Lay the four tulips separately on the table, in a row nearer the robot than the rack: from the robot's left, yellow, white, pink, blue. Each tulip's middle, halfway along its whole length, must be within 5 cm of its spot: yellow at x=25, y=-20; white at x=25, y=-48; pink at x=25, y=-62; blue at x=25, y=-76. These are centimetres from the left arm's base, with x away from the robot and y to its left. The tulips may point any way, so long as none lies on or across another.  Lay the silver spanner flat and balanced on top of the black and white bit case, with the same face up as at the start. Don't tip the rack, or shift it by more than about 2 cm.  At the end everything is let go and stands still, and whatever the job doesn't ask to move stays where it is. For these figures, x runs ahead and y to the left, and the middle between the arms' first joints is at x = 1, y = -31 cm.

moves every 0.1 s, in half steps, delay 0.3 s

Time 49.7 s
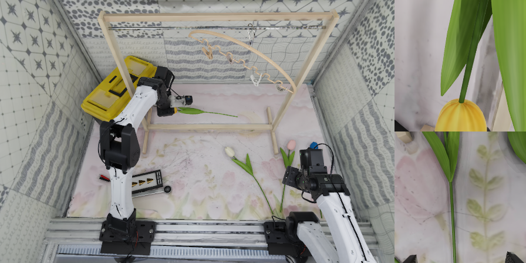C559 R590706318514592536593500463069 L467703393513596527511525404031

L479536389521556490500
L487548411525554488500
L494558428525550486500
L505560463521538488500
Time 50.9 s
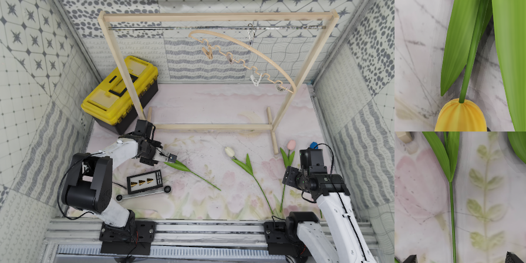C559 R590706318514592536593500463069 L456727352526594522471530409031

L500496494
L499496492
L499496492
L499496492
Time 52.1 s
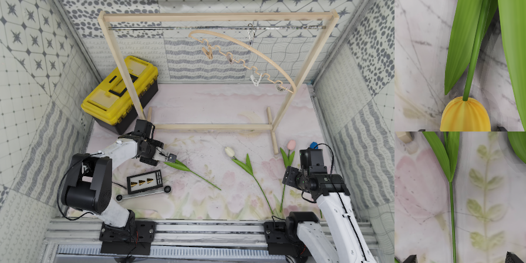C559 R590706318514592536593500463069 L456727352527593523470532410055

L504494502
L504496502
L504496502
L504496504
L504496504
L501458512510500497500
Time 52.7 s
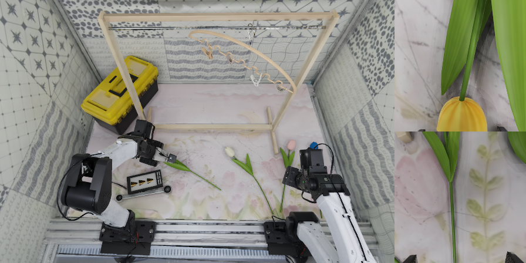C559 R590706318514592536593500463069 L456727352527593523470531410055

L499420518516500497500
L494388500512498497500
L491372485508496497500
L506404445484476505500
L521444408461458513500
L533488387446446524500
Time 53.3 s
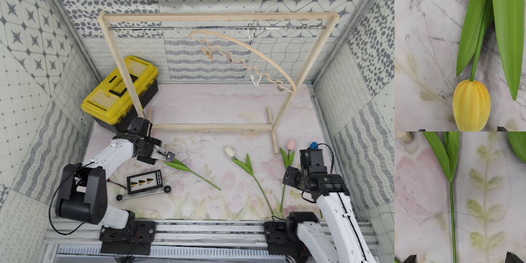C559 R590706318514592536593500463069 L456716352528592528470536412055

L533510381442436535500
L523518386453432544500
L522520394464432551500
L517528402478438554500
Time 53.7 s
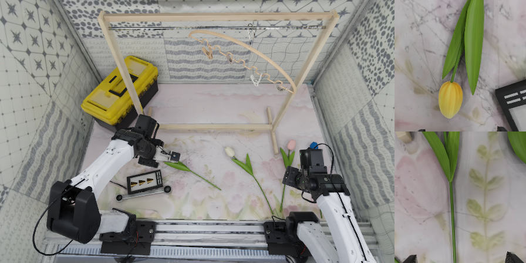C559 R590706318514592536593500463069 L461707339520597517480521404055

L511534413490444553500
L498542446499456540500
L486550473502468528500
L482536495503476518500
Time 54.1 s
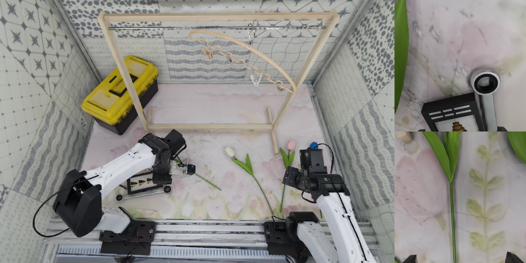C559 R590706318514592536593500463069 L467711320495600499499499400055

L494520506505486510500
L505508514506492504500
L505506512506496502500
L505506510504496504500
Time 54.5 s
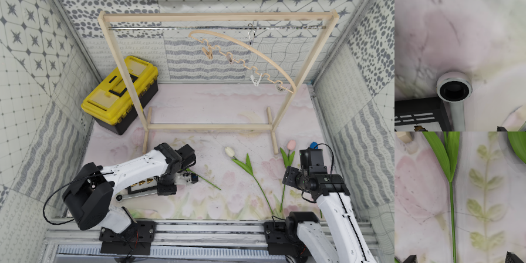C559 R590706318514592536593500463069 L466717313481598495513497401055

L503504510
L503504508
L503504508
L503504508
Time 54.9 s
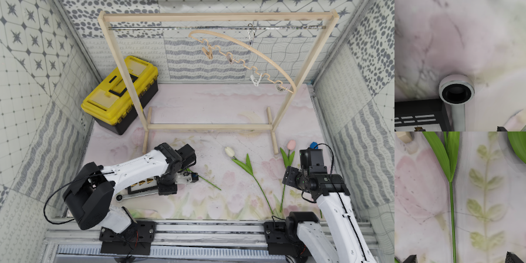C559 R590706318514592536593500463069 L466717314482598495515498401055

L503504508
L503504508
L503502508
L505500508
L505498508
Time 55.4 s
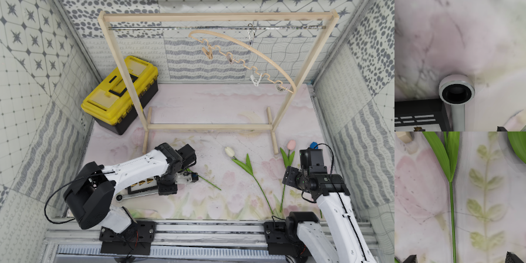C559 R590706318514592536593500463069 L466718314481598495516498401055

L505498508
L504498506
L506498506
L508508505
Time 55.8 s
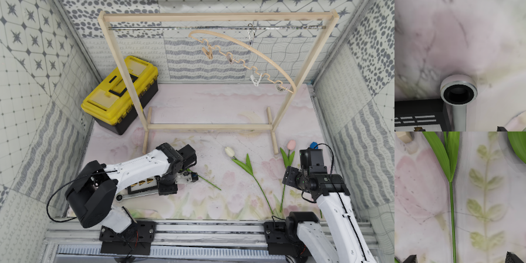C559 R590706318514592536593500463069 L466718314479598495516499401055

L512520503502502498500
L512532503
L508542501
L506540500
L506536500
L508528499
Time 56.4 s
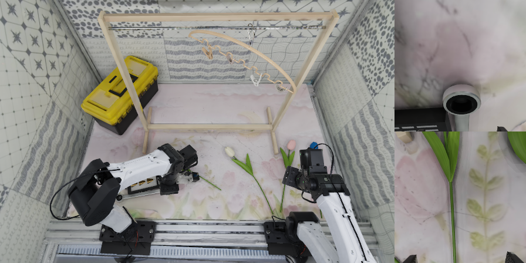C559 R590706318514592536593500463069 L467721315480598496516499401055

L506524498
L506520494
L505516490
L505510482500504500500
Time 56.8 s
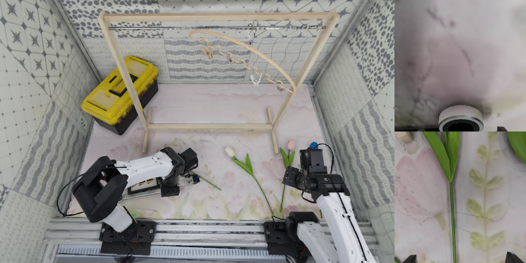C559 R590706318514592536593500463069 L467726315480598496516499401055

L504508476500506500500
L502504470500512500500
L499502466500514500500
L499496464502518498500
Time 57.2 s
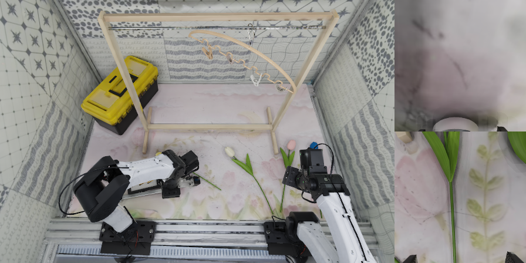C559 R590706318514592536593500463069 L468728313480598497515500401055

L499494462502520496500
L499494462502520496500
L497494464500520498500
L498496468500518498500
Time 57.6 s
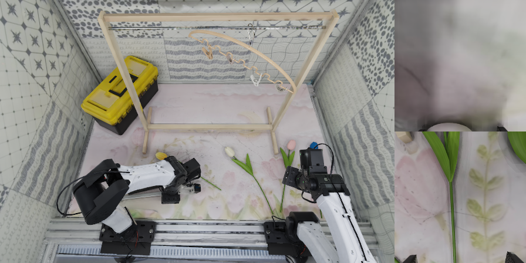C559 R590706318514592536593500463069 L468729308478598498507500400055

L496496472500516498500
L494496478500512498500
L495496484500510498500
L496490498500504498500
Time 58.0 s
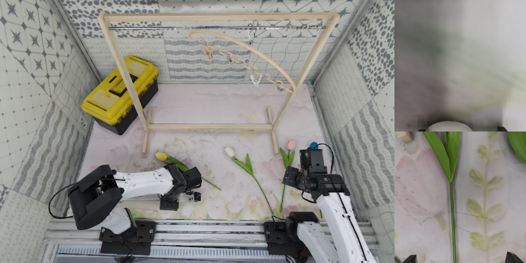C559 R590706318514592536593500463069 L468729303479598501497501400055

L497484508
L493454519502500494500
L492424525505500488500
L463424521505502490495
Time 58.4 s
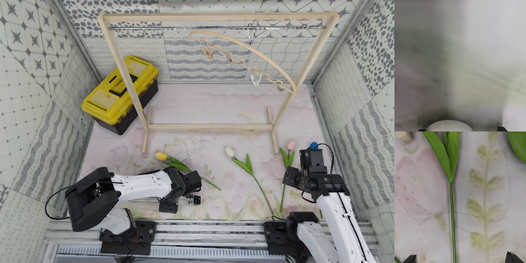C559 R590706318514592536593500463069 L467728302479598502494501400055

L429442510502504498495
L408472499496506506492
L405492493493508511492
L435504489491510513492
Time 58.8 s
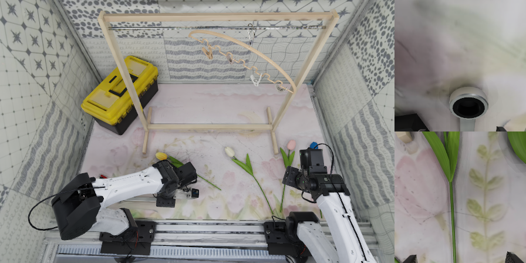C559 R590706318514592536593500463069 L466720306486599505497505400052

L463506489491512511492
L483506491493512509493
L489504491494508504500
L491504491496506504500
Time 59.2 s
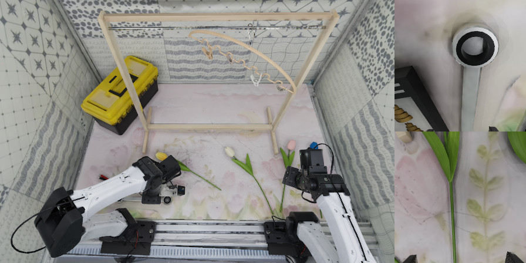C559 R590706318514592536593500463069 L454718306483598503499503400041

L493502490496504502500
L493502492496504502500
L491502493
L493502492
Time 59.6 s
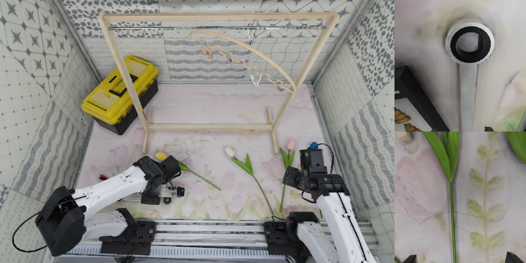C559 R590706318514592536593500463069 L453718306481598502496501400036

L493502492
L493502492
L493502492
L493502492
L493502492
L496500494
L498500496
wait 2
L498512496500498500500
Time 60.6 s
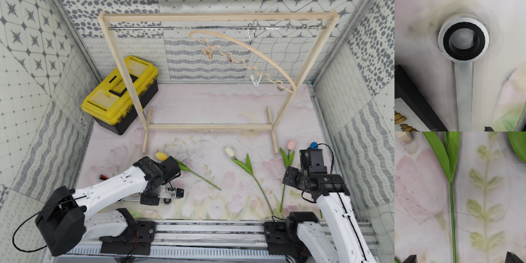C559 R590706318514592536593500463069 L452718305480598501495500400036

L498526494500494500500
L500536494
L504538502504494498500
L509534507506494496500
L511532511506496496500
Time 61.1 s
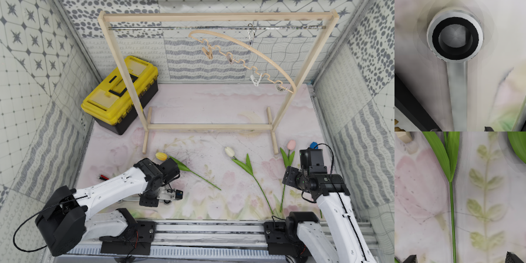C559 R590706318514592536593500463069 L451721304478598499495498400036

L511528513506496494500
L511526511506496496500
L511524511506498496500
L509522511506498496500
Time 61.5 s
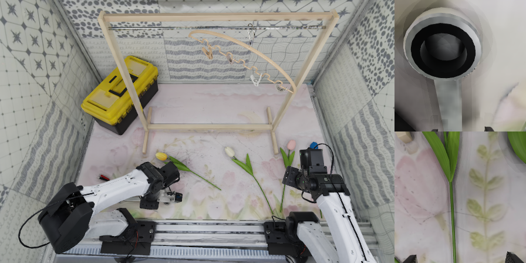C559 R590706318514592536593500463069 L450726303478597499496498400036

L509514511504498496464
L509508509504498496464
L509508507504496496485
L509508507504496496485
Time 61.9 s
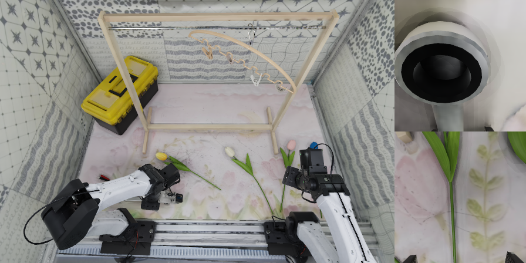C559 R590706318514592536593500463069 L450729303478597499496498400026

L509508507504496496485
L517474517507496489490
L526440526513496485490
L526408526513496485490
L519384519511498489490
L502394502
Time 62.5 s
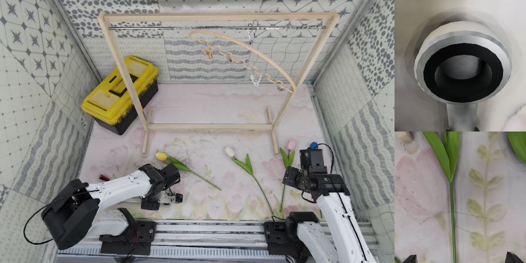C559 R590706318514592536593500463069 L450728303478598500496499400016

L487414487
L476456476489498511490
L474486472485498513490
L480496477489498511490
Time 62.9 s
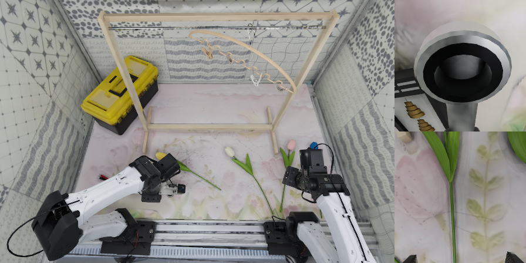C559 R590706318514592536593500463069 L455714308486599507497507400016

L489496487492498507490
L493494490
L495494492
L495494492
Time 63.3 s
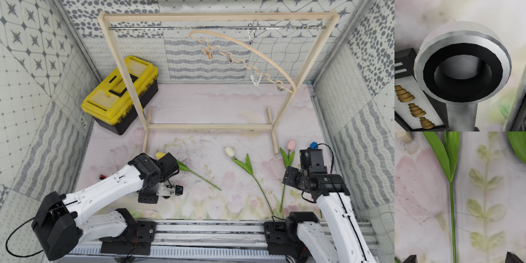C559 R590706318514592536593500463069 L452712306481598502497501400016

L496494494
L496494494
L495494492
L495494492
L495494492
L496494494
L496494494
L495494492
L492500505498516500490
L489506517498532500490
L487512533498554498490
L489516545500568498490
L490516555502578498490
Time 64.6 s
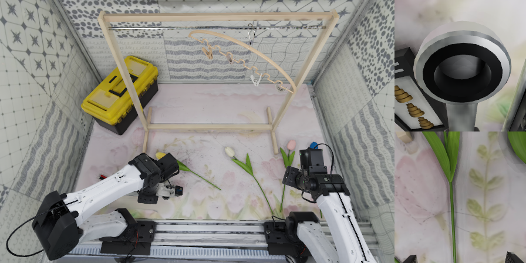C559 R590706318514592536593500463069 L452712305480598501494500400016

L492518559504584500490
L494514555506578500490
L496510550506570502490
L499502536506550502490
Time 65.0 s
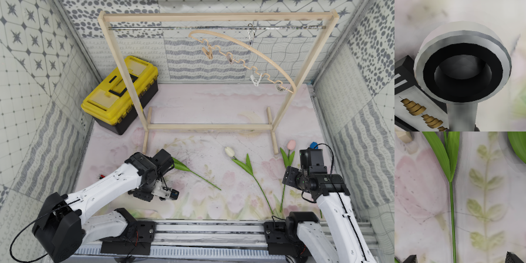C559 R590706318514592536593500463069 L449716310482598504467497406016

L502498528506530502490
L501496518506516502490
L501496512504508500490
L499494510504504500490
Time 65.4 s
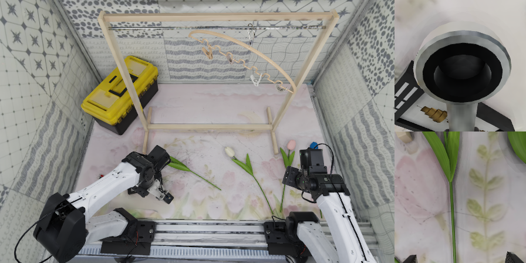C559 R590706318514592536593500463069 L448718316484598509441498419016

L499494508
L499494508
L501494508
L501494508
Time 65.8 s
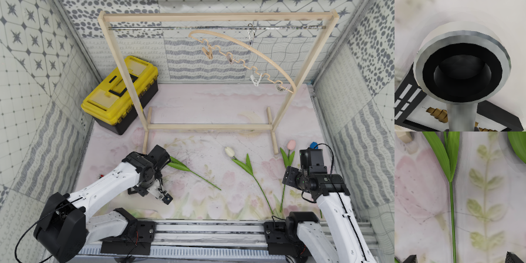C559 R590706318514592536593500463069 L448718316485598510437498422016

L501494508
L501494508
L501494508
L501494508
L500494506
L500494506
L500494506
L500494506
L502496506
L502500506
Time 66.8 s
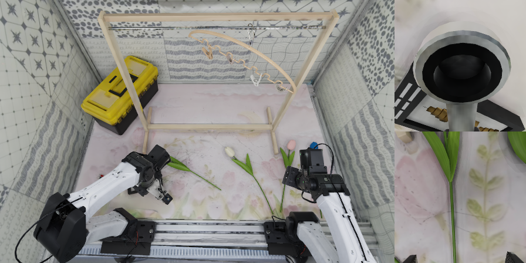C559 R590706318514592536593500463069 L448718317485598511437498422016

L504516506
L502530506
L500534502
L500532502
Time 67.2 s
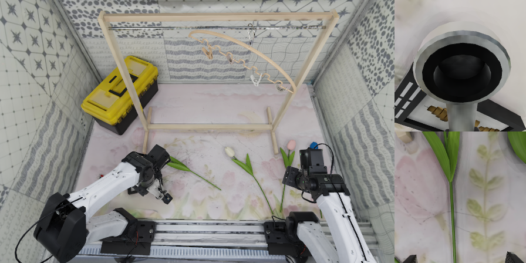C559 R590706318514592536593500463069 L448718317485598511437499422016

L504518506502498500520
L505508508502498500520
L502504506502498500517
L502502500
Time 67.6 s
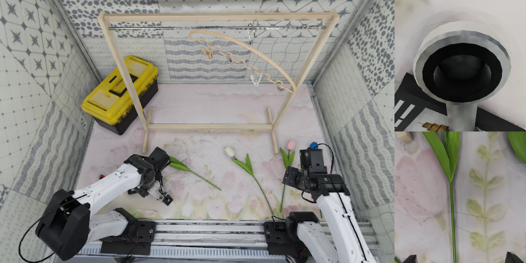C559 R590706318514592536593500463069 L448723317485598511437499422017

L502504498
L502504496
L504504496
L502504496
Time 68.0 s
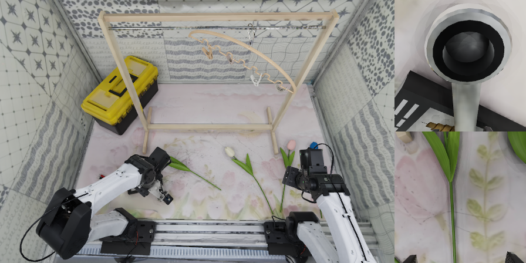C559 R590706318514592536593500463069 L448723318484598513437500422034

L502504496
L502504496
L502504496
L502504496
L502504496
L502504496
L502502496
L502502496
L502502496
L502502496
L502502496
